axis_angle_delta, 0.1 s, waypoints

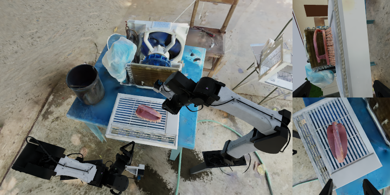R 217 -78 255, 31 37 -88, 77 -64 0, 45. L 71 103 82, 79 -55 -26, -20 17 -97, 95. Camera -110 24 882, 51 -1 -86, -7 -100 -3

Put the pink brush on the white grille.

done
